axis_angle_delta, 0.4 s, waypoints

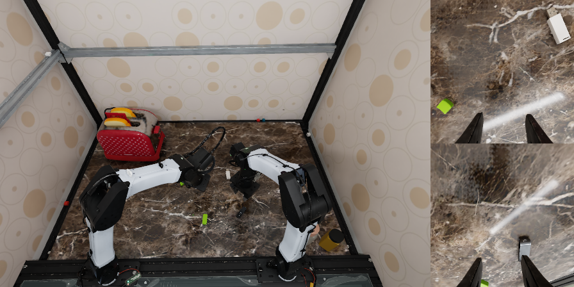R 264 -172 56, -10 8 -99, -70 -72 1, 45. L 318 -4 64, 33 -16 -93, -42 -91 1, 46. Camera -147 -57 867, 65 -1 -76, -2 -100 0

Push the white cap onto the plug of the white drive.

right position: 1.9 0.7 0.8; rotation: -0.52 -0.62 0.58 12.8; gripper: 4.6
left position: 2.9 5.1 -0.1; rotation: 0.40 0.85 0.34 15.1; gripper: 4.6
